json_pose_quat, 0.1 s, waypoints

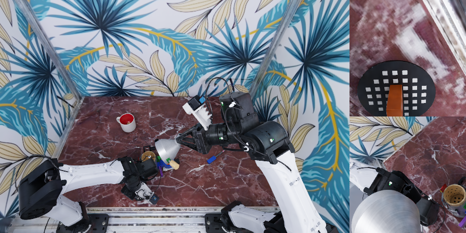R 168 -92 425, 18 85 -49, 77 -44 -47, 22. L 123 93 42, -1 2 -100, -85 53 2, 29. Camera -109 -65 883, 62 -1 -78, 0 -100 1
{"right": {"position": [0.168, -0.092, 0.425], "rotation": [0.412, -0.798, -0.332, -0.287], "gripper": 0.022}, "left": {"position": [0.123, 0.093, 0.042], "rotation": [0.001, 0.484, -0.875, -0.013], "gripper": 0.029}}

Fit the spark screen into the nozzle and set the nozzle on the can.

{"right": {"rotation": [0.412, -0.799, -0.332, -0.287], "gripper": 0.006}, "left": {"position": [0.125, 0.087, 0.032], "rotation": [0.000, 0.486, -0.874, -0.005], "gripper": 0.030}}
